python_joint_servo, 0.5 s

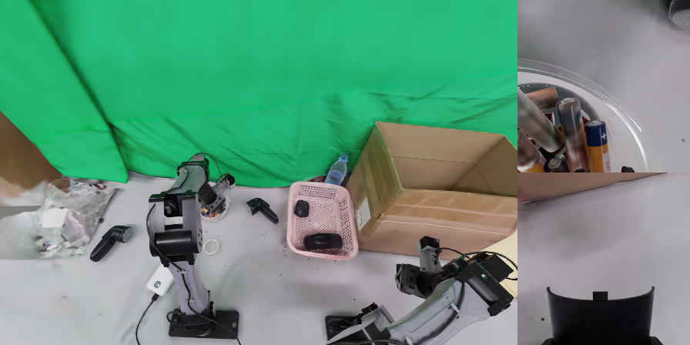R joints -62 49 51 -79 -14 -44, 108 -337 152, 32 -7 -94, -28 -96 -2, 53. L joints 8 111 81 -59 16 46, 360 236 55, 4 -26 -96, -63 -76 18, 22. Camera -66 78 817, 63 1 -78, 4 -100 1
right.servo_j([-1.083, 0.849, 0.893, -1.374, -0.238, -0.763])
right.gripper.move(0.053)
left.servo_j([0.131, 1.932, 1.415, -1.036, 0.282, 0.807])
left.gripper.move(0.022)

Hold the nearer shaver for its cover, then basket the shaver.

right.servo_j([-1.083, 0.849, 0.895, -1.374, -0.238, -0.763])
right.gripper.move(0.050)
left.servo_j([0.106, 1.887, 1.547, -1.199, 0.265, 0.803])
left.gripper.move(0.026)
